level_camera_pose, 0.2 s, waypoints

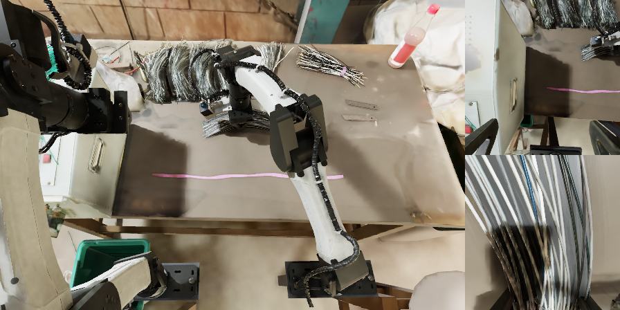R 20 702 461, 1 100 0, -13 0 99, 52. L -238 400 268, -2 89 46, 100 1 2, 94. Camera 715, 0 90 43, 100 0 0
R505676365501600500487500599052 L440600317498589546600501502094

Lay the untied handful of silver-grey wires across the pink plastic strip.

R506669363501600499489501599011
